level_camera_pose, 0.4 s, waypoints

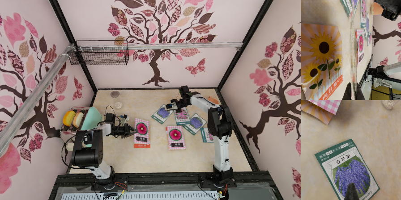R 125 794 575, -71 70 5, -30 -37 88, 0. L -101 798 403, 89 42 17, 43 -90 -4, 6. Camera 881, 0 76 65, 100 1 0
R531699394429570505470463588000 L475699351589542517543410496006

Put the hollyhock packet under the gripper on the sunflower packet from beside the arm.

R532700392429571503470467589000 L475701349590541513541409503000
